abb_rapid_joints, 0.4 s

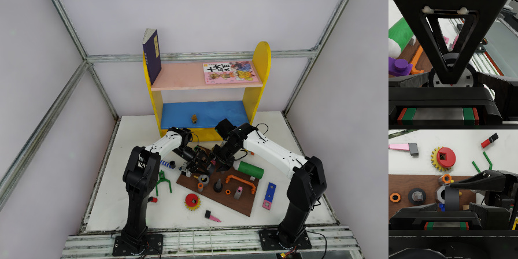R joints 35 104 92 -66 -28 64, 269 -21 164, -11 49 -86, 47 79 39, 54. L joints -26 121 93 -72 68 -101, 266 -2 149, -46 -80 -38, -87 34 34, 57. Camera -118 62 877, 65 -1 -76, -3 -100 -2
T_ROB_R: MoveAbsJ [35.2,104.2,92.1,-65.6,-27.9,64.0], vmax, fine, tool0;
T_ROB_R: g_MoveTo 53.6;
T_ROB_L: MoveAbsJ [-26.1,121.4,93.0,-72.3,67.8,-101.1], vmax, fine, tool0;
T_ROB_L: g_MoveTo 57.3;

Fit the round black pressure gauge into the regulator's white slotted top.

T_ROB_R: MoveAbsJ [35.6,104.5,91.3,-65.3,-28.1,64.4], vmax, fine, tool0;
T_ROB_R: g_MoveTo 50.3;
T_ROB_L: g_MoveTo 45.7;
